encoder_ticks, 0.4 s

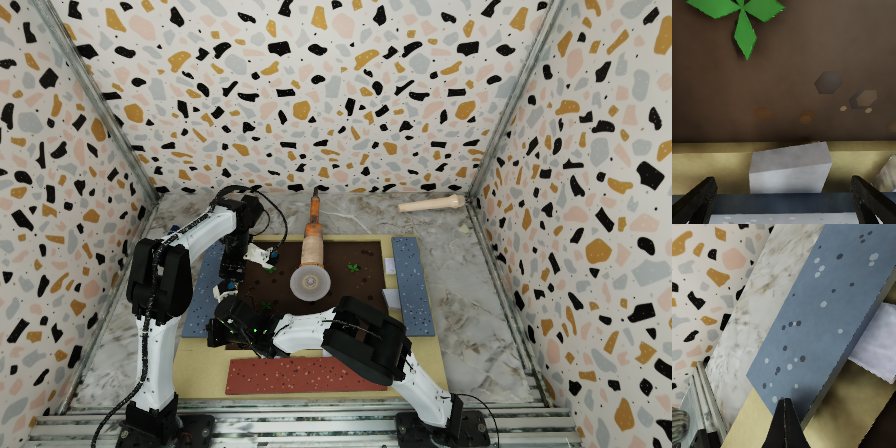R joints 67 126 79 15 -2 49, 223 244 75, 29 80 -53, 46 -60 -65, 0. L joints -18 128 106 -71 -12 73, 410 212 58, 0 22 -98, -100 2 0, 94. Camera -125 -61 897, 64 -2 -77, -2 -100 1
2808,3486,2949,2223,2020,2605,0,1846,3508,3250,1244,1907,2880,94

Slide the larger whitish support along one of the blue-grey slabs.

2810,3493,2952,2232,2030,2608,0,1854,3513,3224,1267,1908,2881,94
